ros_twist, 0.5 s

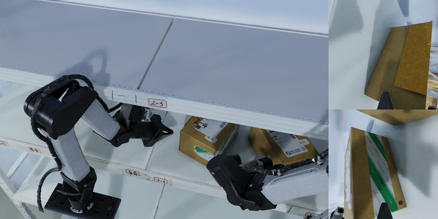R 221 -88 82, 87 15 -46, -37 -39 -84, 0. L 297 118 66, 55 -67 -50, 17 -49 85, 0. Camera -338 -34 828, 68 19 -71, 26 -97 0

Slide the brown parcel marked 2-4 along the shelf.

right_twist: {linear: {x: 0.001, y: -0.001, z: -0.008}, angular: {x: 0.01, y: 0.01, z: -0.02}}
right_gripper: {position: 0.000}
left_twist: {linear: {x: 0.000, y: 0.000, z: 0.000}, angular: {x: 0.00, y: 0.00, z: 0.00}}
left_gripper: {position: 0.000}
